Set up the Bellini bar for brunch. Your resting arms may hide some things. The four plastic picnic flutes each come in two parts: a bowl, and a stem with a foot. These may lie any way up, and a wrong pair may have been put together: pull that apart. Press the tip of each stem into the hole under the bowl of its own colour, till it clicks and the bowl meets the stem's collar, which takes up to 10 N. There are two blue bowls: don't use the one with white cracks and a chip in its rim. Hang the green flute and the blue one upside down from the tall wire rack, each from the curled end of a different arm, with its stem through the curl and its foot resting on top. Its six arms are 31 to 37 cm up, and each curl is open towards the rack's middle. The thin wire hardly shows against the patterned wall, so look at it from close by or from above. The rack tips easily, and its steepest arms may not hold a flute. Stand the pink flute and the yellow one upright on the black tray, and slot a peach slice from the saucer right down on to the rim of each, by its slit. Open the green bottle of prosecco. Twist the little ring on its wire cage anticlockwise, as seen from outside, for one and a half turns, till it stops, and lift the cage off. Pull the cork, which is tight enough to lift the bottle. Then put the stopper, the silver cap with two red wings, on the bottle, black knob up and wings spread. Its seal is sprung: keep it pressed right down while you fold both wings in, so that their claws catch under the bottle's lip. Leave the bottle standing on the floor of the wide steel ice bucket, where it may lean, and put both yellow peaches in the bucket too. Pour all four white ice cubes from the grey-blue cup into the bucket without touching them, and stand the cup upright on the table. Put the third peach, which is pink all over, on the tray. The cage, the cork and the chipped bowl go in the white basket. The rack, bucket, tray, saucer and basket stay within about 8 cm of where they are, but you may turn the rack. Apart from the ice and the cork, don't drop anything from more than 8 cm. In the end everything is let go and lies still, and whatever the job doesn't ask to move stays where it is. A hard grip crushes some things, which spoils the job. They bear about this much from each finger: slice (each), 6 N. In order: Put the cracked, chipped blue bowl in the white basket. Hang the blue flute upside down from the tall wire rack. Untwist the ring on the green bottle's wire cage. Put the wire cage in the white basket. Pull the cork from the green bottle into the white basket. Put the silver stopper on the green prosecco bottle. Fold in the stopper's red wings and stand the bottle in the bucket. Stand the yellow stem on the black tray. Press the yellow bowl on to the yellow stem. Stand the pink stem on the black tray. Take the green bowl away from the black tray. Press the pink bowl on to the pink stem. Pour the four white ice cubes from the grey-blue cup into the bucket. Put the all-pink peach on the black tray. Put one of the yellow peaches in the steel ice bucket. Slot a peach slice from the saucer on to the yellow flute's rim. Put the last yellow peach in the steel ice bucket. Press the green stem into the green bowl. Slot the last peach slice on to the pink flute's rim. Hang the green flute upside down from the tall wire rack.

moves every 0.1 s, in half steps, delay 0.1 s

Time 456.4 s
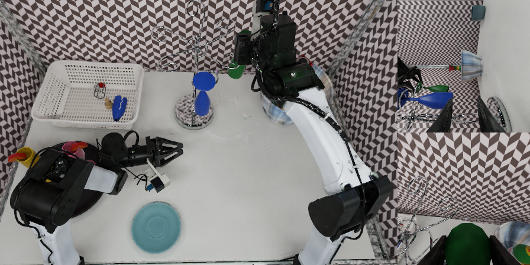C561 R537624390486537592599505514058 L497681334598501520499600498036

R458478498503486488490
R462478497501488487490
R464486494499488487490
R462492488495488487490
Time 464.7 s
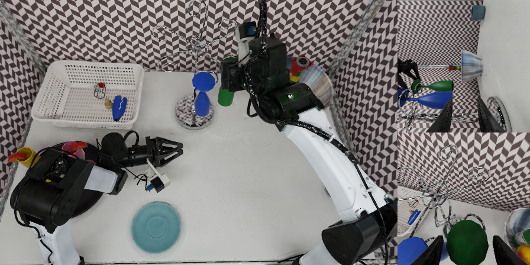C561 R530629372476547585597503526068 L497681334598501520499600498036

R521458429
R523462425
R517470433
R507482457
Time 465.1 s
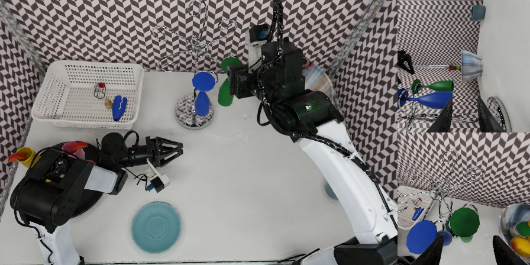C561 R534624362475546585597504526068 L497681334598501520499600498036

R505490467
R505494472
R506494470
R506486470
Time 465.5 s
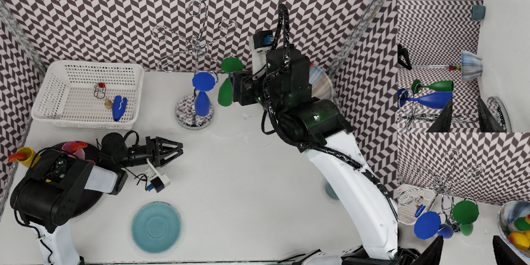C561 R535624358476547585597504526068 L497681334598501520499600498036

R505480472
R504482474
R506486474
R506488474
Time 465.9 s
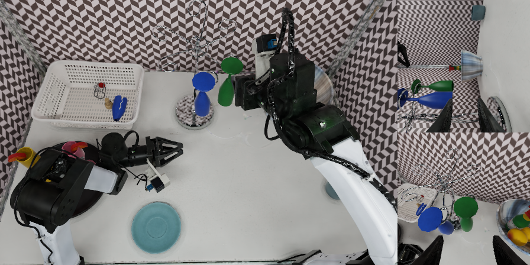C561 R536623355475546585597504526068 L497681334598501520499600498036

R504490480
R501488487
R499490491
R499490493
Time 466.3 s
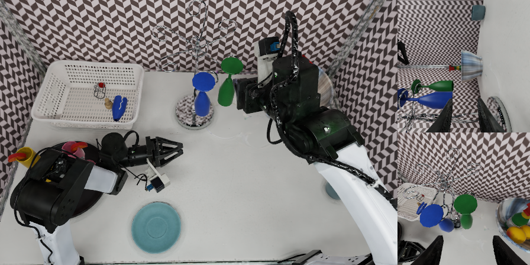C561 R536622353476546585597504526068 L497681334598501520499600498036

R499490493
R499490493
R499490493
R498490495
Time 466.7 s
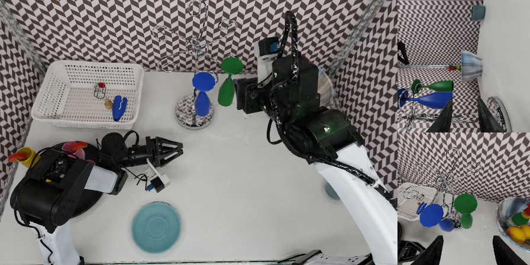C561 R536623353476547585597504526068 L497681334598501520499600498036

R500490496
R500490494
R499490493
R498490495
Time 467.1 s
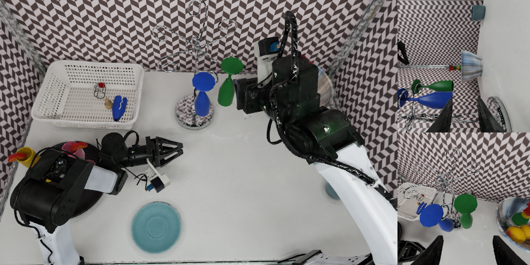C561 R536623353476547585597504526068 L497681334598501520499600498036

R498490495
R500490494
R499490493
R498490495
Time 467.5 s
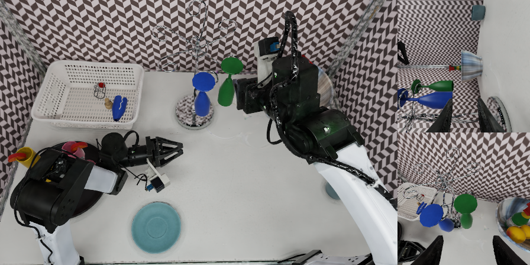C561 R536623353476547585597504526068 L497681334598501520499600498036

R500490496
R500490496
R499490493
R499490493
R498490495
R500490496
R498488495
done
